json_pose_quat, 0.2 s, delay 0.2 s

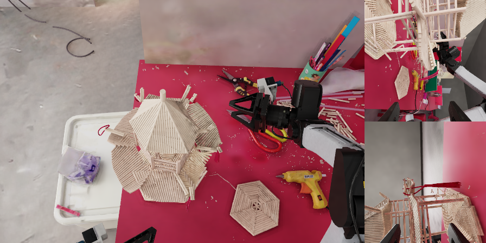R 438 -165 163, 32 92 -22, -2 -23 -97, 57. L 105 55 172, 81 -57 -16, 6 -19 98, 57. Camera -14 -7 887, 50 -2 -87, -1 -100 1
{"right": {"position": [0.438, -0.165, 0.163], "rotation": [0.613, -0.773, 0.107, -0.122], "gripper": 0.057}, "left": {"position": [0.105, 0.055, 0.172], "rotation": [0.556, 0.696, 0.309, 0.333], "gripper": 0.057}}

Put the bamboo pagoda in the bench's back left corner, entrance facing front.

{"right": {"position": [0.440, -0.140, 0.161], "rotation": [0.693, -0.717, 0.052, -0.051], "gripper": 0.056}, "left": {"position": [0.130, 0.046, 0.175], "rotation": [0.571, 0.591, 0.404, 0.402], "gripper": 0.056}}
